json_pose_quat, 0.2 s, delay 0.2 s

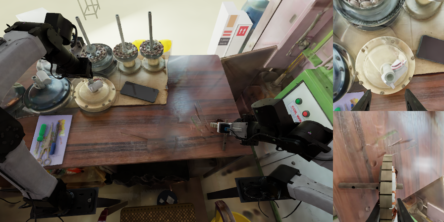R 209 -253 106, 51 23 -83, 86 -13 49, 23. L 433 316 165, 32 -3 -95, -11 -99 0, 50. Camera -26 36 652, 50 -6 -86, -6 -100 4
{"right": {"position": [0.209, -0.253, 0.106], "rotation": [0.095, 0.700, 0.652, 0.275], "gripper": 0.023}, "left": {"position": [0.433, 0.316, 0.165], "rotation": [0.007, 0.985, -0.053, 0.164], "gripper": 0.050}}

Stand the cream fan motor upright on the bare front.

{"right": {"position": [0.217, -0.256, 0.113], "rotation": [0.117, 0.700, 0.643, 0.287], "gripper": 0.052}, "left": {"position": [0.444, 0.310, 0.134], "rotation": [0.013, 0.985, -0.055, 0.163], "gripper": 0.030}}
